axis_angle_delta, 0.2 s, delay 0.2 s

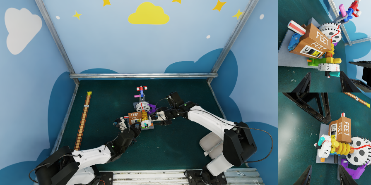R 290 -40 143, 9 66 -75, 93 22 30, 50. L 262 77 122, 82 -40 -41, 13 -56 81, 52. Camera -112 78 906, 63 -3 -78, -2 -100 2

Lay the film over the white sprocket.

right position: -5.4 0.0 -1.9; rotation: -0.83 0.34 -0.43 13.8; gripper: 5.0
left position: 0.3 2.9 -0.6; rotation: 0.73 0.51 -0.45 8.1; gripper: 5.0
